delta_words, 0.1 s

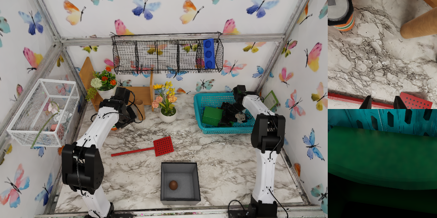R 321 844 650, -37 91 21, -25 12 -96, 90. L -186 724 539, 1 91 41, 85 -23 47, 27. Camera 886, -1 76 65, 100 1 0

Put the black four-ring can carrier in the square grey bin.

R close 1 L left 45 down 1 away 13 tipnear 1 ccw 5 tipleft 6 close 1
